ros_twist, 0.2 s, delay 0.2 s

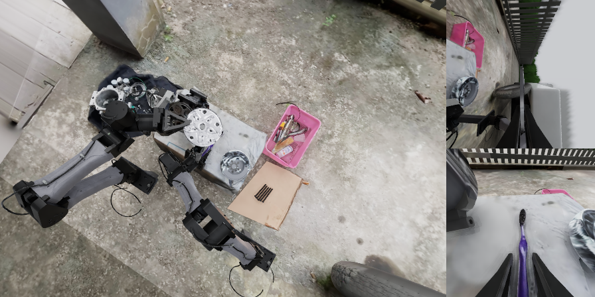R 273 86 269, 87 -15 -48, -15 -99 5, 33. L 285 142 547, 53 -85 -5, 3 -4 100, 7. Camera 188 -55 1119, 15 9 -98, 52 -86 0

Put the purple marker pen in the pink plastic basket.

right_twist: {linear: {x: 0.000, y: 0.000, z: 0.000}, angular: {x: -0.01, y: 0.00, z: 0.00}}
right_gripper: {position: 0.026}
left_twist: {linear: {x: 0.000, y: 0.000, z: 0.000}, angular: {x: 0.00, y: 0.00, z: 0.00}}
left_gripper: {position: 0.000}
